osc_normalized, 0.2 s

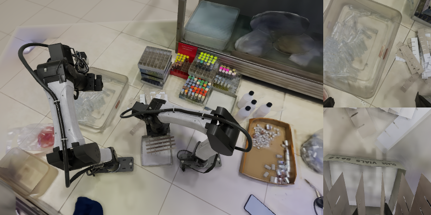R 115 -19 105, -2 -3 -100, 12 -99 3, 22. L 272 257 309, 46 -1 -89, -2 -100 1, 92. Camera -164 -35 892, 47 0 -88, -5 -100 -2

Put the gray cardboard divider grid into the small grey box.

[-0.046, 0.038, -0.059, -0.002, -0.006, -0.038, 0.60, 0.000, 0.000, 0.000, 0.000, 0.000, 0.000, -1.00]
